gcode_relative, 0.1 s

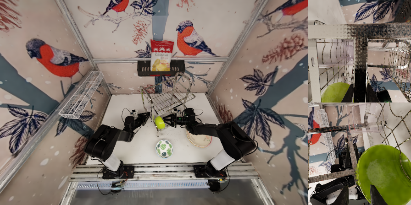R 317 -19 150, 21 96 -18, -15 -16 -98, 31. L 372 108 146, 71 -70 -10, 6 -8 100, 19. Camera -48 62 797, 64 0 -77, -1 -100 -1

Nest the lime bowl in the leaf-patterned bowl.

T1 G91 G1 X1.2 Y3.5 Z-1.0 A0.0 B0.0 C0.0 S31.6
T2 G91 G1 X0.0 Y0.0 Z0.0 A0.0 B0.0 C0.0 S5.3
